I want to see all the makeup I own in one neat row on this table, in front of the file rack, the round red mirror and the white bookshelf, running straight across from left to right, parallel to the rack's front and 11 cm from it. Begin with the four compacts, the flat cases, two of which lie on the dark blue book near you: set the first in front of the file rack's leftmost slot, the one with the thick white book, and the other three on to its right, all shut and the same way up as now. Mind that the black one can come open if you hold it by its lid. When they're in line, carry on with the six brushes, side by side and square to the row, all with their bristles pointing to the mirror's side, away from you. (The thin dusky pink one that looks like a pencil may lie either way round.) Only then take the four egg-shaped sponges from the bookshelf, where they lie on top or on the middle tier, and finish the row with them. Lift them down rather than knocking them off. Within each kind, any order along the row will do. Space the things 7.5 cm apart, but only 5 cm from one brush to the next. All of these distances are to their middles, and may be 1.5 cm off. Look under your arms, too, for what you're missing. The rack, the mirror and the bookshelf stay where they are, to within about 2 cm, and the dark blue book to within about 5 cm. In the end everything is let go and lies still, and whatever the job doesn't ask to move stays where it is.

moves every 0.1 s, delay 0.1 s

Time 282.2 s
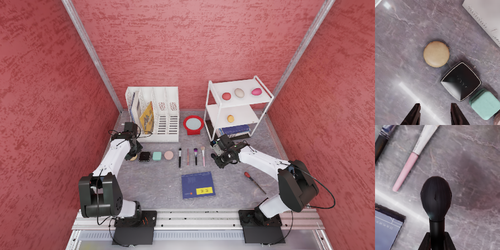C551 R542705351487595527592501538013 L419694355473593525569501572032

R484516545508549503490
R488528535507535502490
R496528520506520500490
R498521514505510500490
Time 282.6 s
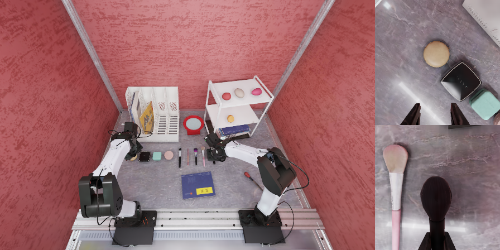C551 R538713359499595530600500503013 L419694355473593525569501572032

R498507512506505500490
R499501510506503500490
R500500509505502499490
R501500508504502499490
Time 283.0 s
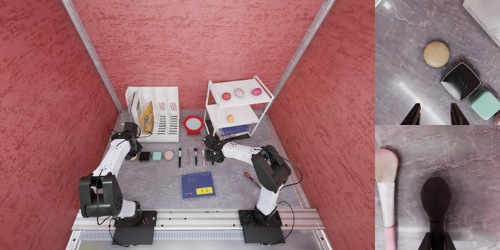C551 R537716360499595532600501498013 L419694355473593525569501572032

R501500507504502499490
R501500507504502499490
R501501506503501499490
R501501504
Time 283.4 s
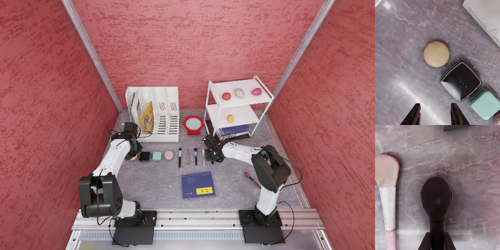C551 R537716361500594534600501497013 L419694355473593525569501572032

hold
hold
hold
hold
